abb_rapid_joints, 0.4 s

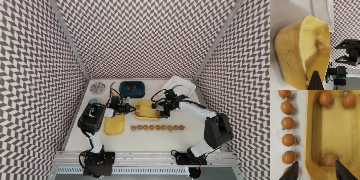R joints 22 93 66 -48 -27 -63, 283 -107 105, 3 51 -86, 100 -2 2, 57. L joints -13 106 43 24 60 -41, 336 74 76, 16 -93 -32, -17 -34 92, 0. Camera -111 64 882, 63 1 -78, 1 -100 0
T_ROB_R: MoveAbsJ [22.4,92.8,66.0,-48.1,-27.2,-63.1], vmax, fine, tool0;
T_ROB_R: g_MoveTo 57.4;
T_ROB_L: MoveAbsJ [-13.5,106.5,43.3,24.1,60.4,-41.0], vmax, fine, tool0;
T_ROB_L: g_MoveTo 0.0;

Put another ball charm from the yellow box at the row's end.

T_ROB_R: MoveAbsJ [27.2,101.4,75.0,-41.9,-29.9,-60.6], vmax, fine, tool0;
T_ROB_R: g_MoveTo 57.6;
T_ROB_L: MoveAbsJ [-13.4,106.8,43.0,22.1,59.2,-40.6], vmax, fine, tool0;
